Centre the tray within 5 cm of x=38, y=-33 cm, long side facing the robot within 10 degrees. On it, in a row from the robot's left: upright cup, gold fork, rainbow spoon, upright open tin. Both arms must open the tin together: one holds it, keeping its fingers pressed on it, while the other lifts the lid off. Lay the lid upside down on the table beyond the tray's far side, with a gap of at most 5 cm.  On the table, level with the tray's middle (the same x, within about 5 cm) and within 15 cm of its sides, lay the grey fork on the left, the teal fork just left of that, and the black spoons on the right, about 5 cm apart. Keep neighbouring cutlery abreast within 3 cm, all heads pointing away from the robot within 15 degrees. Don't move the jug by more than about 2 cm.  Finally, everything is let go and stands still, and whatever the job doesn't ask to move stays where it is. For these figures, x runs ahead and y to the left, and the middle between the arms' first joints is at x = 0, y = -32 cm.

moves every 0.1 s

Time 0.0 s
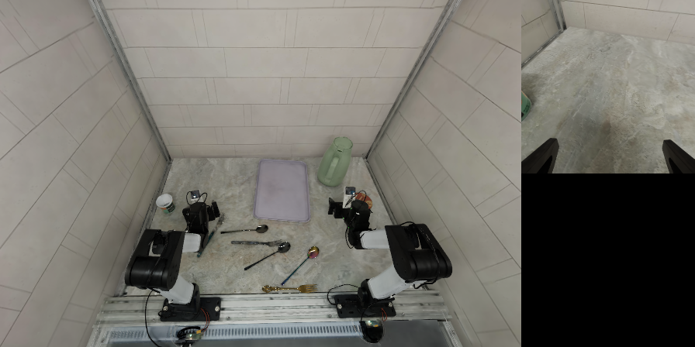C550 R594703383502537593400504501093 L439707381479542588597499524093

R500515483489510502460 L506516485486506501460
R500529466478521505460 L512531470472513501460
R488528450473527507468 L515529458464518502461
R481523440472531508487 L516520453461521502481
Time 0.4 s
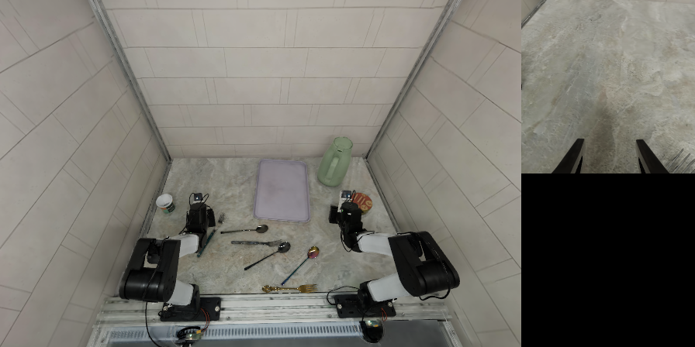C550 R588708374510552585401499512045 L442713373487560579599503514040

R472512438473532509493 L515510451460522503490
R468503439475533509500 L515506447458524503500
R463501437474533511500 L515505445457524503500
R461502434472532512500 L513504443457524503500
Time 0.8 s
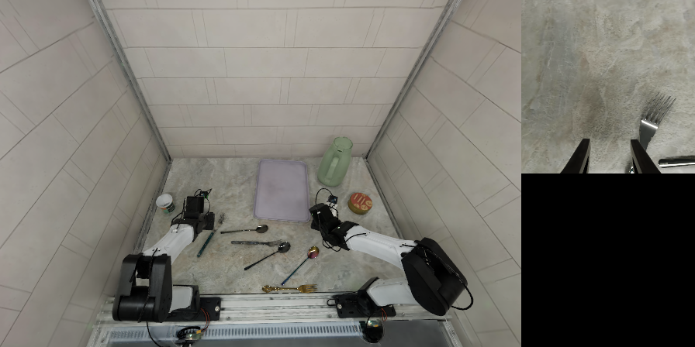C550 R567706360514572567406489532041 L446711363499583556599507491035

R461505433470532511500 L512501444458523504500
R460506433469532510500 L511500446458523504500
R457505434469531510500 L510504455462521504500
R454503434469530510500 L510505463467520504500
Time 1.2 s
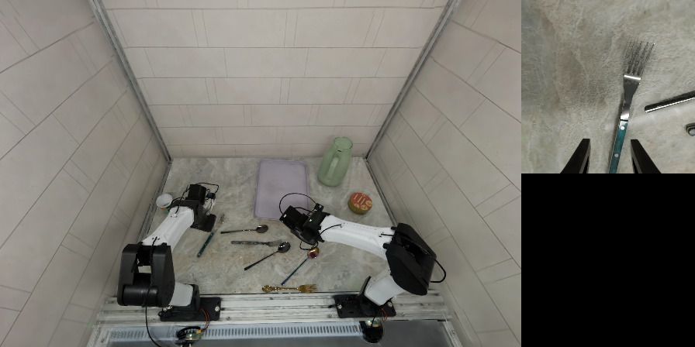C550 R546707344514590542417487555041 L448710353503597525595505470035

R452501435468529510500 L509516479479515503500
R450500436468528510500 L508524494490511502500
R447501443471525510500 L505527497495506500500
R444503450475521511500 L503527496497503500500
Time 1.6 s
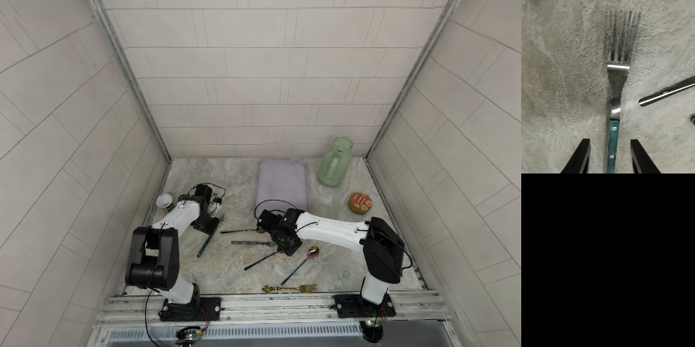C550 R524707330504599515433491574041 L450717350503599513592503460035

R457514469483514507500 L501518492496502500500
R469524486490508504500 L501510489495502500500
R490528497494505498500 L501504491496502500500
R500526500497503494500 L501503491496502500500
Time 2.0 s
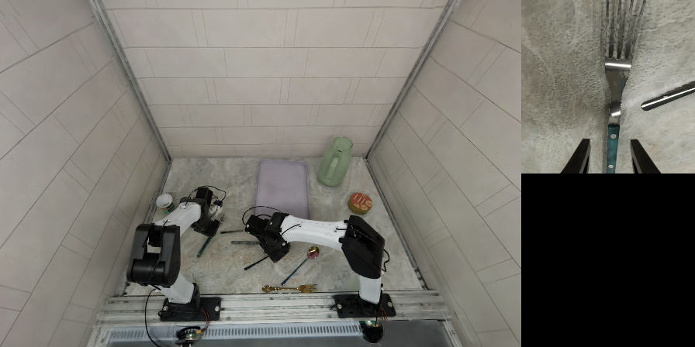C550 R514715326499600505440496580041 L450720349503599511592502460035

R504514500498502494500 L501503491496501500500
R506506499499501495500 L501503491496501500500
R506501499499501496500 L501503491496501500500
R506500499499501496500 L501503491496501500500
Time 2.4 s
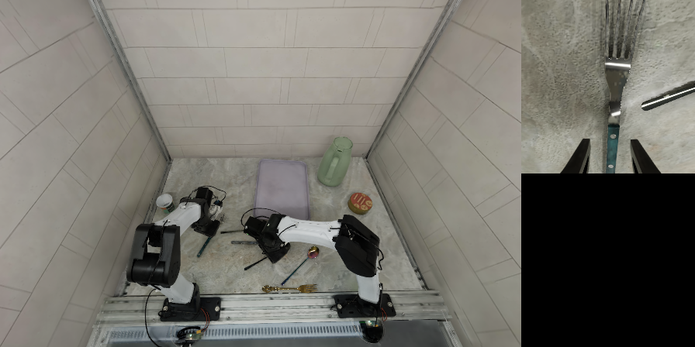C550 R514717326500600504440497580041 L450720349503599511591502460035

R507500499499501496500 L501503493496501500500
R507500499499501496500 L501502494497501500500
R507500498499501496500 L500501495
R506500498499501496500 L500500497
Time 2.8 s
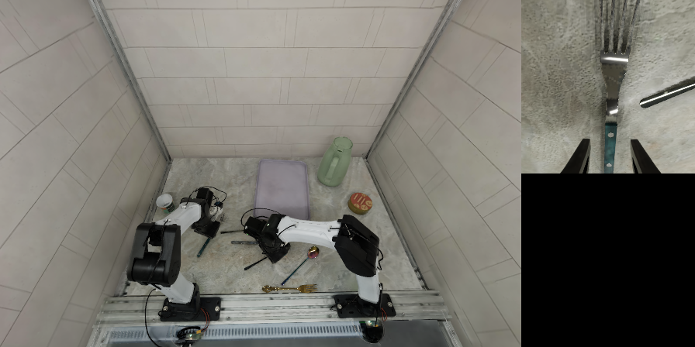C550 R514717326502600504440498580041 L450720348502600509591501459035

R505500499500500497500 L500500498
R504499500
R503499500
R502499501
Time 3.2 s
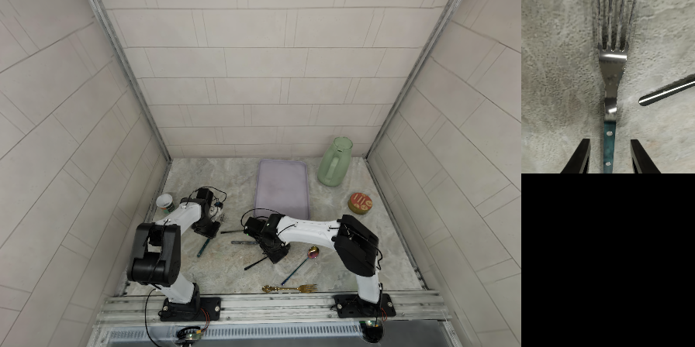C550 R515717325504600503440500580041 L450720347503600508591501459035

hold
hold
hold
R500508500500500500495 L500508500500500500495
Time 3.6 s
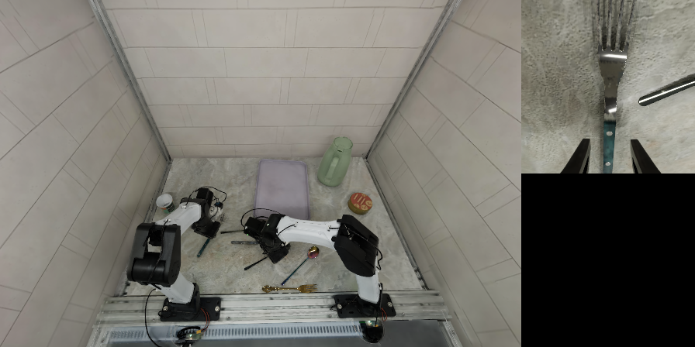C550 R516717326504600504440499580040 L450720347503600508591501459034

R500516500500500500495 L500516500500500500495
R500517500500500500492 L500516501500500500492
R500517499500500500492 L500512505502500500492
R499512500500500501492 L500504509504500500492
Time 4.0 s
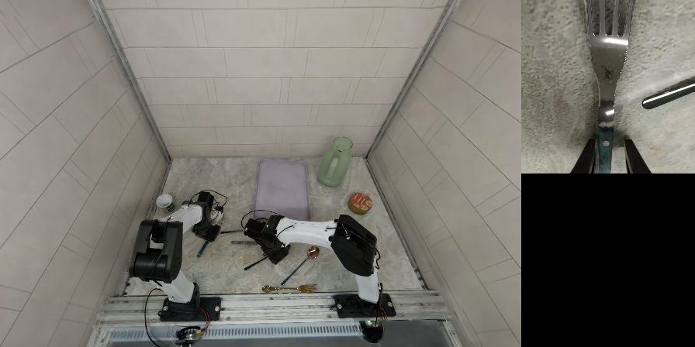C550 R516720325505600504440500580029 L450725345502600505591500459024

R499508500500500501492 L500501509504500500492
R499507500500500501492 L500500507503500500492
R500506500500500500492 L500500505502500500492
R500506499500500500492 L500500505502500500493
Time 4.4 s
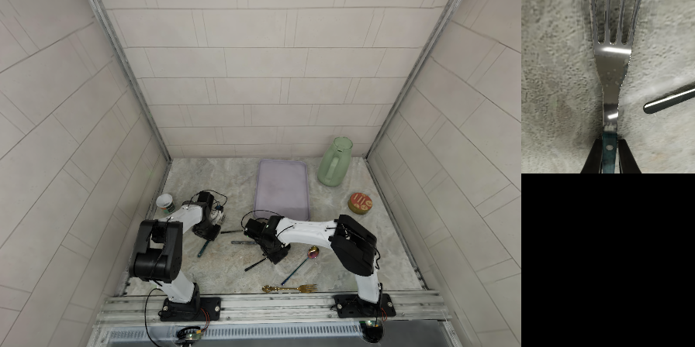C550 R515721326504600504440499580017 L450725346503600507591500458013

R500506499499500500492 L500500505502500500494
R501506499499500500493 L500487504502500500495
R501504499499500500495 L500475503501500500495
R500502499500500500495 L500462505502500500495
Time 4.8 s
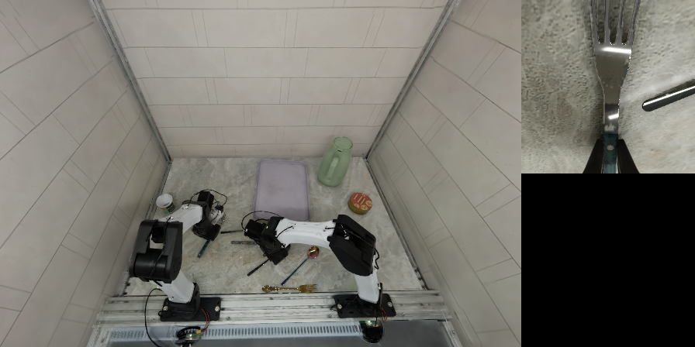C550 R516722326504600504440500580005 L450723346502600506591500458011

R499500499500500501495 L500450506502499500506
L494458517502488500500
L489471526499477501500
R503490496 L484488546499468500500
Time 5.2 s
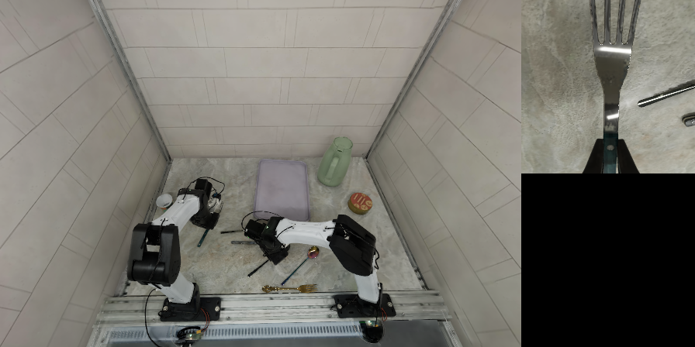C550 R516722326504600504440499580004 L450712355502599510595501468011

R507480491500500500506 L479501561500462500500
R509464490 L481510558502468500500
R508447491 L485514550504475501500
R518448503500490501500 L490515530504485501500
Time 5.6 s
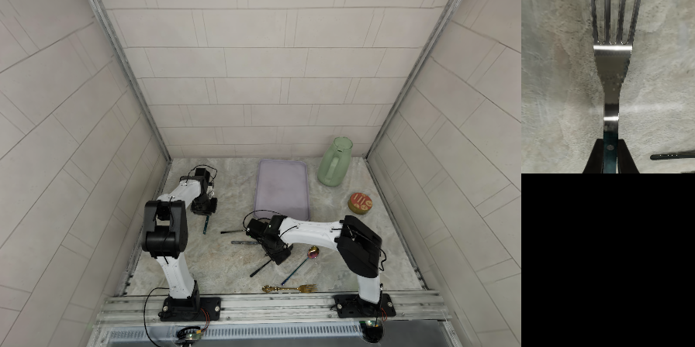C550 R518716324505600504440500580004 L446717371501600509600499495011

R529454516501480502500 L493516518504492501500
R548470531501469501500 L494512509503496502500
R562483542501463500500 L495511504501497502500
R568491544500460499500 L495512501500497502500
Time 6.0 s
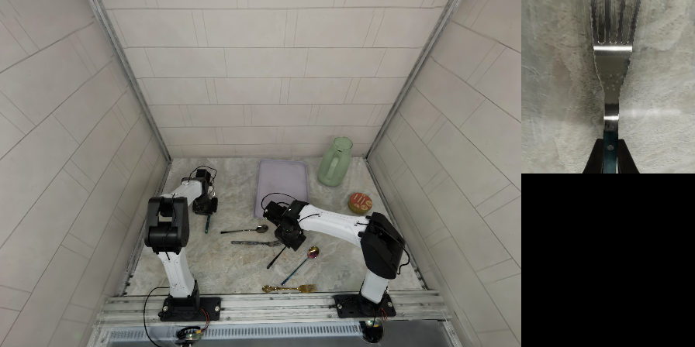C550 R534708335503600504425500566004 L446721373501599510600499498011

R565492545501459500500 L495512499499497502500
R561490545501459502500 L495509497498497502500
R560489546502459503500 L495505497498498502500
R559489546502460504500 L495502498499498502500
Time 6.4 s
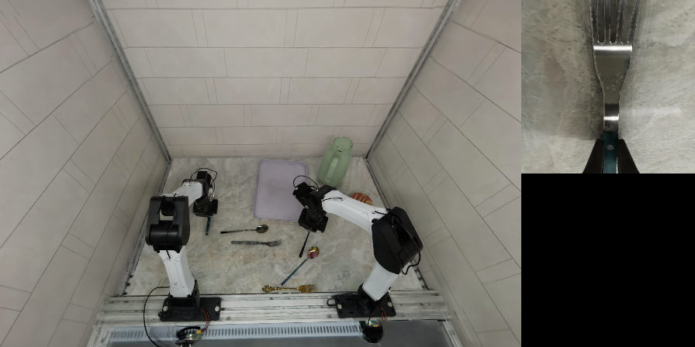C550 R558709350503600502409502542004 L446724372501600509600499498011

R558489546502460504500 L495501499
R557491550504461504500 L495501499
R555493557506462504500 L495501500
R551503557507467503500 L495501500
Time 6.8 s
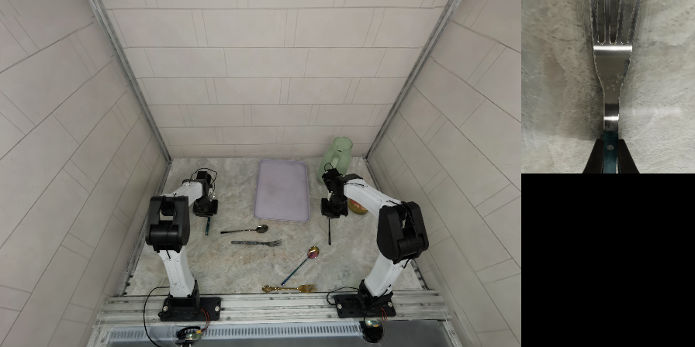C550 R581709365501600502401501516004 L446724372501600508600499498011

R547510556507473502500 L495501500
R527518540507482502500 L496501500
R510522528507490502500 L497501500
R497517515505494502500
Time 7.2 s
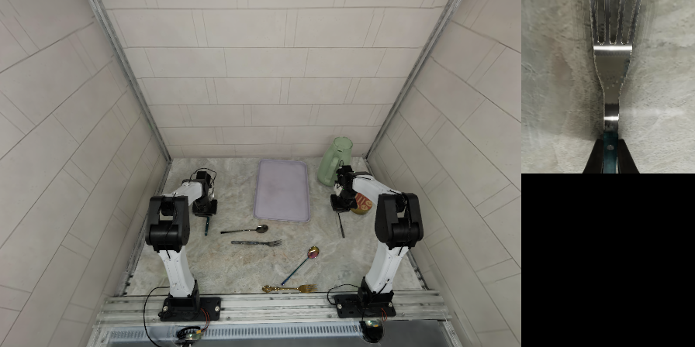C550 R593717374501600504400501503004 L445724372499600508600501500011

R494513508503496502500
R494510503501497502500
R494509499500497502500
R494506500500497502500
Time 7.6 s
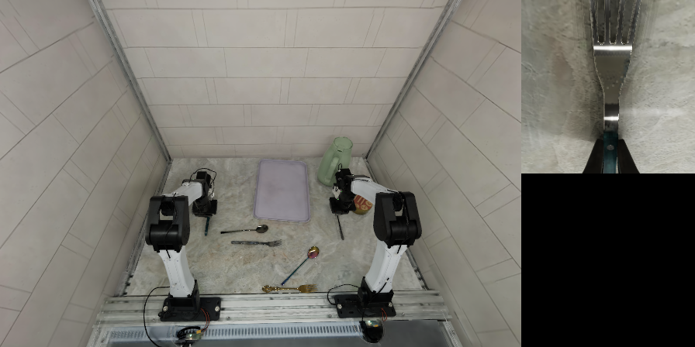C550 R593721373501600503400501502004 L445724372499600508600501500011

R494503502501497502500
R494499505502497502500
R493498505502498502500
R494498504502498502500
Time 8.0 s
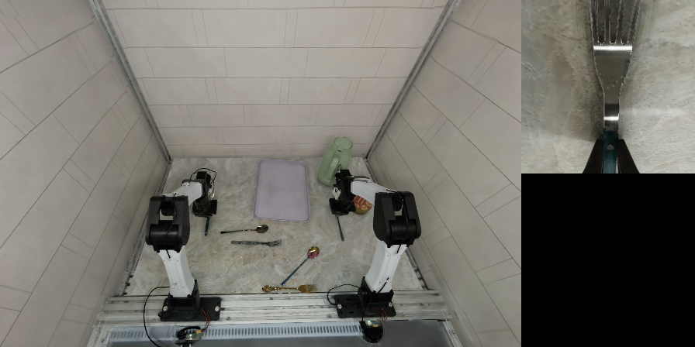C550 R593721373501600503400501502004 L445724372499600508600501500011

R494498504502498502500
R494498504501498502500
R495498503
R497498502
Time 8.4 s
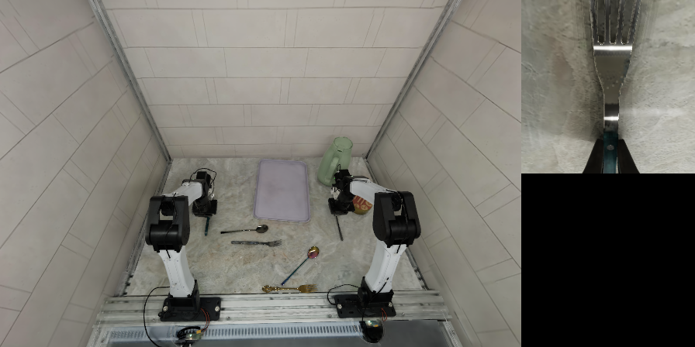C550 R592721373500600503400500500004 L445724372499600508600501500011

R499498503
R500498503
R500498503
R500498502
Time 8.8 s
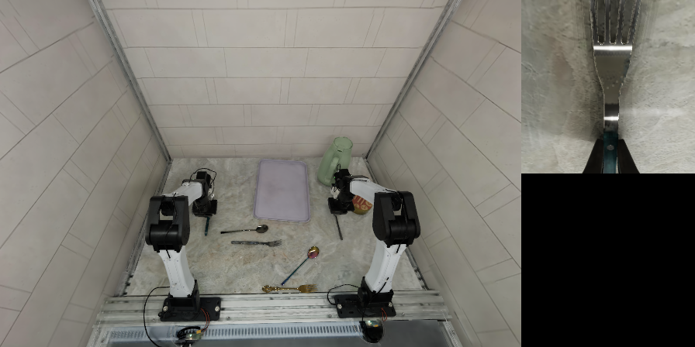C550 R591721374499600504400499500004 L445724372499600508600501500011

hold
hold
hold
hold
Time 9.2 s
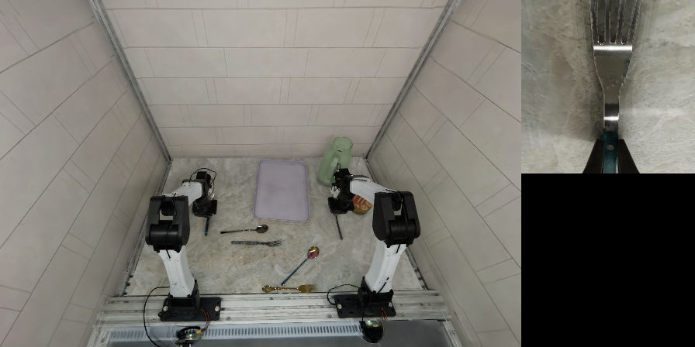C550 R591721374499600504400499500004 L445724372499600508600501500011

hold
hold
hold
hold
R500486500501500500535 L500483500500500500524
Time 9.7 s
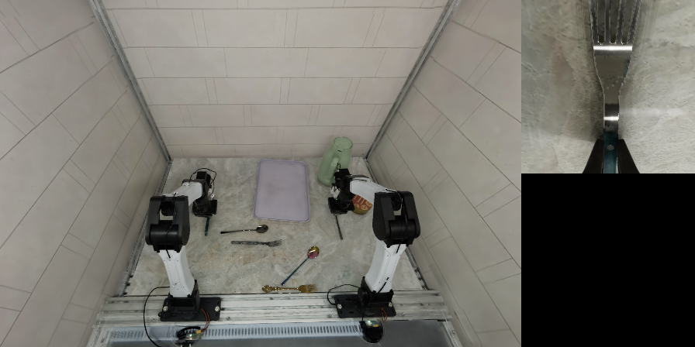C550 R591721374499600503400499500011 L445724372499600508600501500016

R500472500500500500535 L500467500500500500524
R499457499501501500520 L505453498500504500514
R498448497501502500500 L509444496501507500500
R483454482497515501500 L524454484502524499500
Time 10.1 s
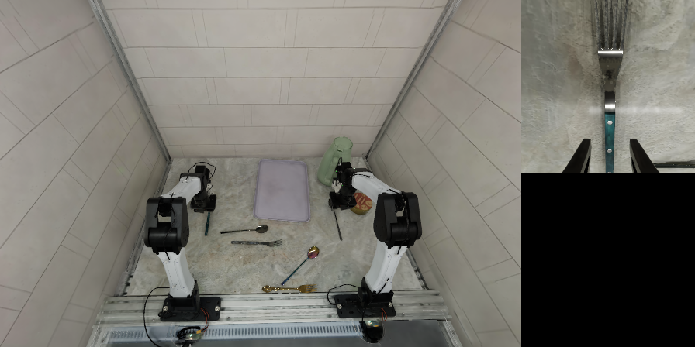C550 R591711376499600504400499501038 L445715373499600509600501497034

R468464469494527501500 L538468474501540499500
R456477460491534501500 L550482464499550499500
R454483459491537501500 L554490459497552499500
R465485468494532501500 L552491459498552499500
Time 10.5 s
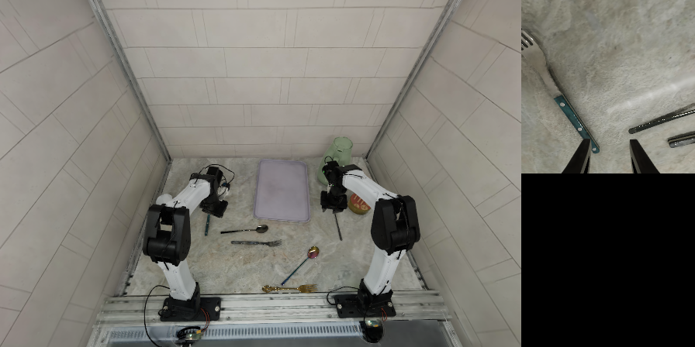C550 R576705367499600497403500525038 L459710364503600507588501453034

R474485476497527501500 L550489461499551499500
R488488486499518500500 L550488462500550498500
R496490493501510500500 L549488462500550498500
R501492497502506500500 L550489463500550498500
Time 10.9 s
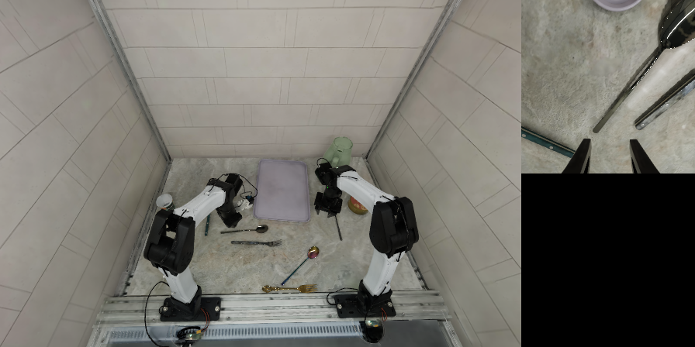C550 R571703363498600494408500540038 L475709353506600505554501416034

R502492498502504500500 L550489465501550498500
R502492498502503500500 L552493471503547497500
R502492498 L554497476505545495500
R502492498 L544512484505534495500
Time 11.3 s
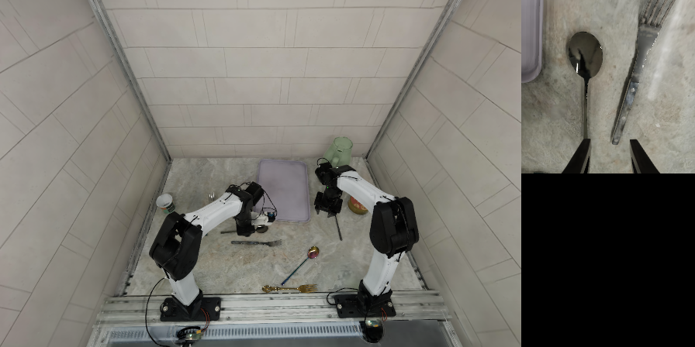C550 R571703363497600495409500541038 L491708345508600504509503400034

R502493498 L534528491504524495500
R502496498 L514537489499513499500
R502500498 L501538487495506502500
R502502498 L500521491497503500500
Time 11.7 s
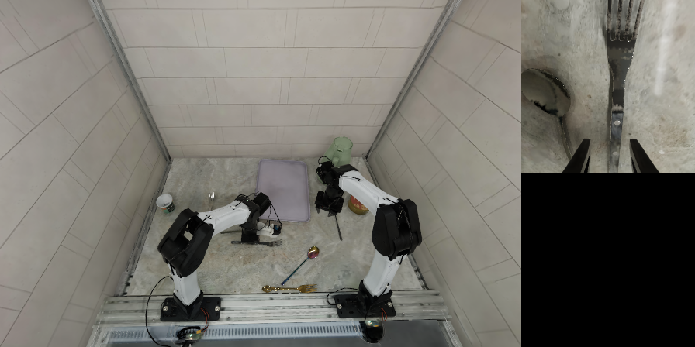C550 R571701363497600497409498542038 L494720341507600500496501400034

R502502499 L503508496
R501502499 L505500498
R501502499 L504499498
R501502499 L503499496
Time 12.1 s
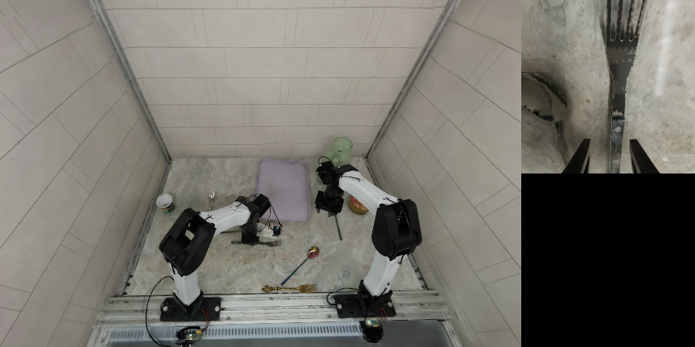C550 R571701363497600497409499542038 L494721341508600501495501400034

R501502499 L502499496
L502498496
L503498497
L502497497
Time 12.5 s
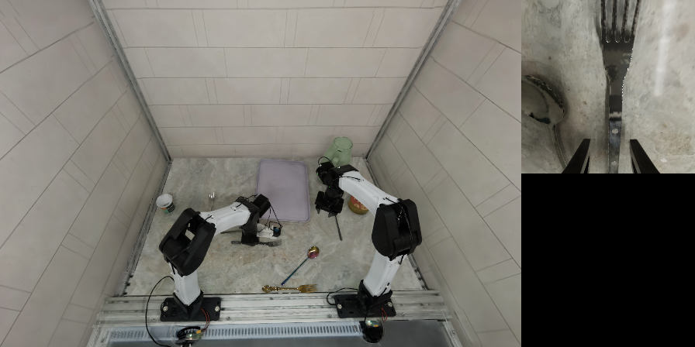C550 R571701362497600496409499542038 L494721340508600500494500400034

L502498498
L501497499
L500497500
L500497500
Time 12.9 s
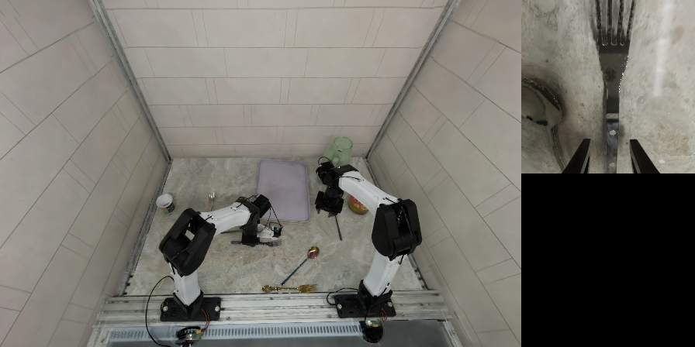C550 R571701362497600496409499542038 L495721340509600500494500400034

L500498500
hold
hold
hold
L499508499500500501495
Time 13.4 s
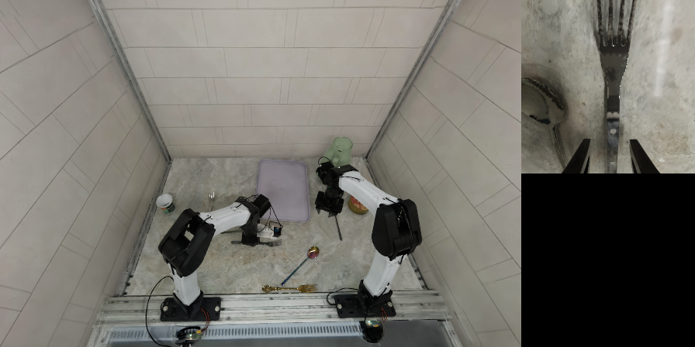C550 R571701362497600496409499542038 L495721340509600500494501400033

L499515499500500501495
L500516500500500500492
L501513502500499500492
L502510504500499500492
